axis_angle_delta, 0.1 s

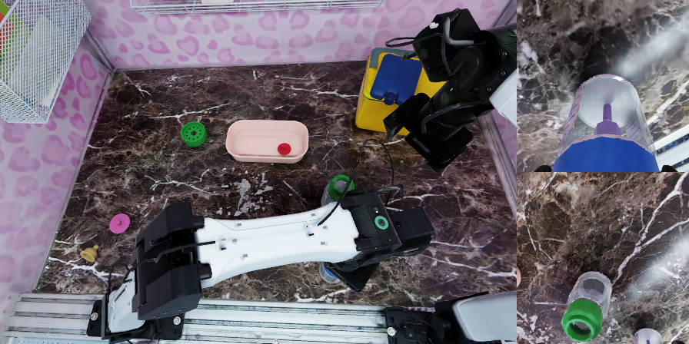R 289 -227 223, 14 5 -99, -75 -64 -14, 67. L 111 -107 82, 0 2 -100, -64 -76 -1, 61. Camera -4 -8 699, 46 9 -88, 4 -100 -8

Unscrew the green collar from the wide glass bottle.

right position: 0.0 0.0 0.0; rotation: -0.05 -0.93 0.36 0.1; gripper: 8.2
left position: 0.1 0.1 1.2; rotation: -0.40 -0.91 0.10 0.3; gripper: 6.2
